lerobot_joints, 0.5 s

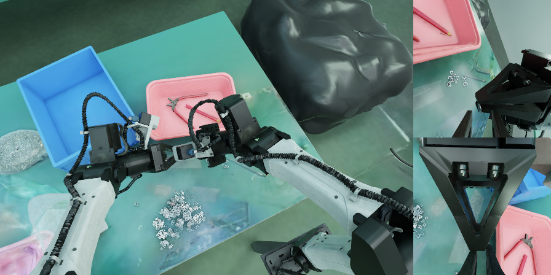R joints 12 88 55 -15 -37 -64, 361 -54 146, 40 69 -61, 90 -17 40, 11. L joints -16 108 74 -26 61 -9, 360 -26 152, -1 -91 -42, -42 -38 82, 23. Camera 140 -11 749, 35 -15 -92, -41 -91 0
{"right_j1.pos": 11.6, "right_j2.pos": 88.4, "right_j3.pos": 55.1, "right_j4.pos": -15.4, "right_j5.pos": -36.6, "right_j6.pos": -64.3, "right_grip.pos": 12, "left_j1.pos": -16.0, "left_j2.pos": 108.1, "left_j3.pos": 73.9, "left_j4.pos": -25.9, "left_j5.pos": 60.9, "left_j6.pos": -8.6, "left_grip.pos": 24}

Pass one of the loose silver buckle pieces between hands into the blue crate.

{"right_j1.pos": 11.6, "right_j2.pos": 87.8, "right_j3.pos": 55.0, "right_j4.pos": -15.4, "right_j5.pos": -36.6, "right_j6.pos": -64.2, "right_grip.pos": 9, "left_j1.pos": -16.6, "left_j2.pos": 108.4, "left_j3.pos": 73.2, "left_j4.pos": -22.0, "left_j5.pos": 58.8, "left_j6.pos": -11.3, "left_grip.pos": 23}
